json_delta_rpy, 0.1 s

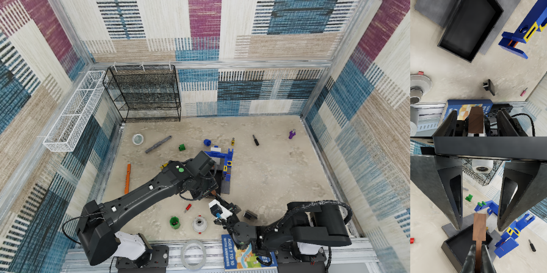R 180 6 151, 90 42 -6, 40 -80 45, 5. L 202 29 174, 15 -42 -89, 40 -80 44, 44. Camera -112 48 915, 62 0 -79, -3 -100 -2

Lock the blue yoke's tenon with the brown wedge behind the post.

{"right": {"grip": 0.00}, "left": {"grip": 0.43}}
